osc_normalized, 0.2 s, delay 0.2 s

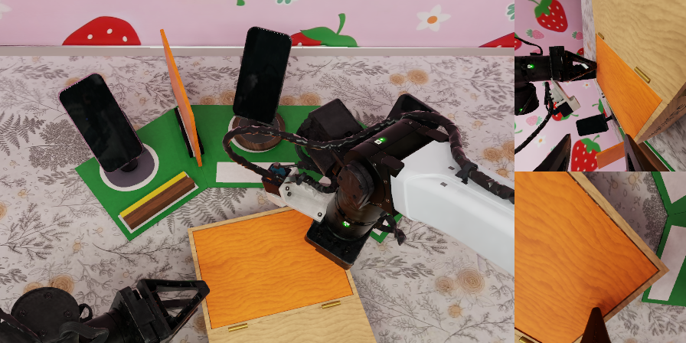R 305 -90 99, 9 13 -99, 85 -53 0, 0. L 206 87 153, 54 -76 -35, -8 37 -93, 51. Camera 6 7 759, 53 0 -85, 0 -100 0

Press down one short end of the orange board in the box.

[0.000, -0.001, -0.025, 0.003, 0.003, -0.004, 1.00, 0.000, 0.000, 0.000, 0.000, 0.000, 0.000, -0.04]
